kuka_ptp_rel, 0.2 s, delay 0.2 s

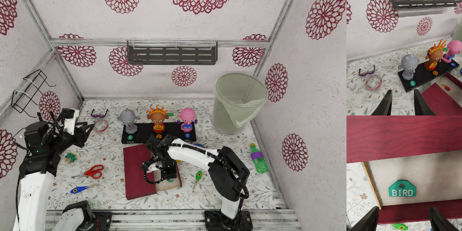R joints 52 104 75 -63 -1 -43, 198 -42 75, 1 1 -100, 99 10 1, 70. L joints 16 50 52 -26 36 15, 298 286 305, 87 -37 -34, -39 -92 1, 29. Camera -134 -58 887, 64 -1 -77, -1 -100 1

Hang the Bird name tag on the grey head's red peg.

R: PTP_REL {A1 0.04, A2 0.34, A3 -1.47, A4 2.64, A5 0.06, A6 0.33}
R: GRIP(70.2)
L: GRIP(29.9)
